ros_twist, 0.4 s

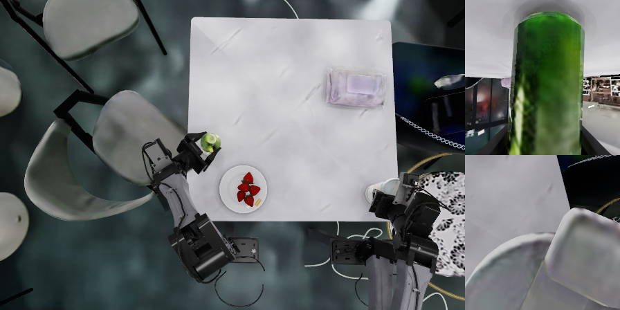R 180 -265 112, 54 -12 -84, -20 -98 1, 79. L 334 272 101, 59 -63 -50, 73 68 2, 64. Camera 155 191 1136, 14 1 -99, 1 -100 -1

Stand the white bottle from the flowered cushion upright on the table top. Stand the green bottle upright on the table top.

right_twist: {linear: {x: 0.000, y: -0.001, z: -0.006}, angular: {x: 0.00, y: -0.02, z: -0.01}}
right_gripper: {position: 0.038}
left_twist: {linear: {x: 0.001, y: -0.001, z: -0.009}, angular: {x: 0.00, y: 0.00, z: 0.00}}
left_gripper: {position: 0.023}
